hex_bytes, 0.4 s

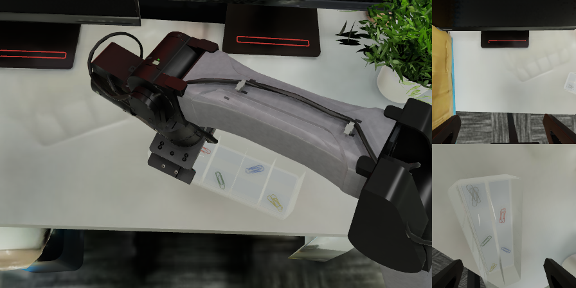R 14 595 268, 19 95 24, 42 -30 86, 92. L -343 377 261, -1 87 50, 100 0 1, 92. Camera 705, 7 91 40, 100 -7 0

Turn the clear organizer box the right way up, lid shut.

8727A48307E97E67B5000800800800800800800000
